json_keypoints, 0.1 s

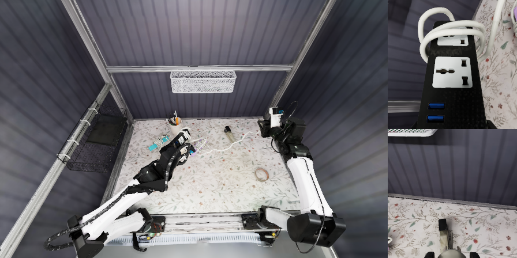R 400 -316 352, 93 19 -33, 18 -98 -5, 29. L 293 142 301, 91 -8 -42, -41 -39 -82, 49. Camera -86 49 912, 63 -1 -78, -2 -100 -1
{"right": {"points": [289.0, -338.3, 391.7, 395.6, -291.6, 353.5, 404.5, -339.4, 351.1]}, "left": {"points": [184.0, 151.9, 350.4, 278.5, 128.6, 272.3, 306.9, 155.2, 328.7]}}

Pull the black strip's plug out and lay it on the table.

{"right": {"points": [303.0, -291.8, 320.0, 395.3, -279.1, 243.7, 395.3, -299.1, 243.1]}, "left": {"points": [188.2, 165.9, 385.4, 280.2, 124.2, 314.4, 307.6, 148.1, 359.6]}}
